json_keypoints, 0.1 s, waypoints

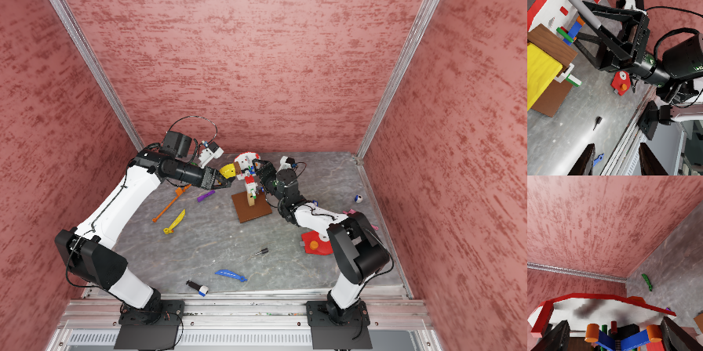R 443 -40 247, 82 56 -11, 8 -29 -95, 74. L 317 66 309, 11 -80 -58, -55 -54 64, 37. Camera -124 -60 889, 64 0 -77, 0 -100 0
{"right": {"points": [344.4, -107.4, 259.3, 439.3, -26.3, 291.3, 446.4, -53.5, 201.8]}, "left": {"points": [303.6, 162.1, 379.7, 301.3, 50.4, 327.5, 332.6, 80.9, 291.5]}}

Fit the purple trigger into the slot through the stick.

{"right": {"points": [340.4, -109.8, 242.6, 437.4, -35.2, 283.4, 439.5, -46.5, 189.6]}, "left": {"points": [303.0, 161.5, 380.5, 301.6, 50.3, 327.6, 332.2, 80.7, 292.3]}}
